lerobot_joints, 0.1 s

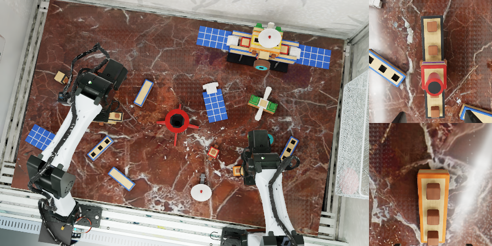R joints 10 85 54 -59 0 87, 231 -261 71, 0 0 -100, -97 -23 0, 52. L joints -18 112 108 -92 -15 -110, 336 242 177, -1 27 -96, 100 4 0, 46. Camera 126 -62 1361, 17 3 -98, 15 -99 0
{"right_j1.pos": 10.4, "right_j2.pos": 84.6, "right_j3.pos": 53.8, "right_j4.pos": -59.4, "right_j5.pos": 0.3, "right_j6.pos": 87.2, "right_grip.pos": 55, "left_j1.pos": -17.9, "left_j2.pos": 111.6, "left_j3.pos": 107.8, "left_j4.pos": -92.4, "left_j5.pos": -15.0, "left_j6.pos": -110.5, "left_grip.pos": 49}

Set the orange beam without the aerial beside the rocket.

{"right_j1.pos": 10.4, "right_j2.pos": 85.0, "right_j3.pos": 53.0, "right_j4.pos": -58.2, "right_j5.pos": 0.3, "right_j6.pos": 87.1, "right_grip.pos": 55, "left_j1.pos": -18.0, "left_j2.pos": 111.6, "left_j3.pos": 107.8, "left_j4.pos": -92.4, "left_j5.pos": -15.0, "left_j6.pos": -110.5, "left_grip.pos": 50}
